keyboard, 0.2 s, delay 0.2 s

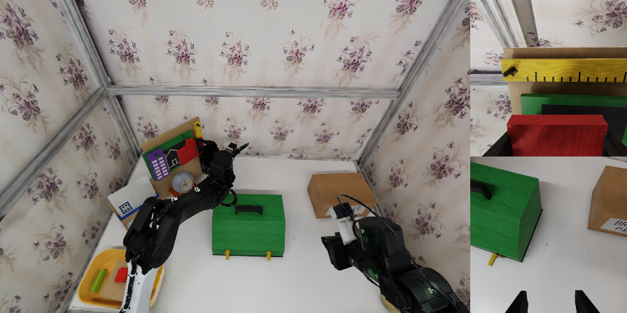R 262 606 270, -19 70 68, 96 0 27, 38. L -136 592 618, -58 -1 82, 1 100 2, 72. Camera 851, 0 72 70, 100 1 0

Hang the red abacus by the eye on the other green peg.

L> a1 f1 x41
